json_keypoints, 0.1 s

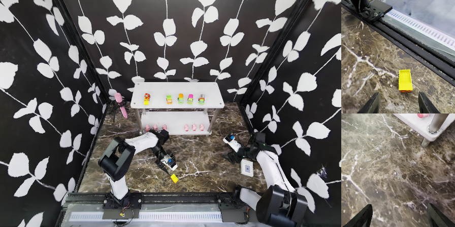R 234 -280 120, 38 47 -80, 71 -70 -7, 76. L 144 44 87, -54 -55 -64, -68 74 -6, 52. Camera -110 60 906, 63 -1 -78, 0 -100 1
{"right": {"points": [187.8, -336.7, 215.4, 199.7, -247.0, 123.2, 267.9, -313.8, 116.7]}, "left": {"points": [209.6, 109.3, 163.6, 120.1, 70.2, 85.1, 168.8, 17.1, 89.1]}}

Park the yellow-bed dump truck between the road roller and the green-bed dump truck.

{"right": {"points": [178.3, -369.5, 257.1, 225.0, -290.4, 165.9, 267.4, -377.6, 163.6]}, "left": {"points": [206.6, 112.0, 159.1, 113.6, 73.3, 84.8, 162.2, 21.3, 85.2]}}
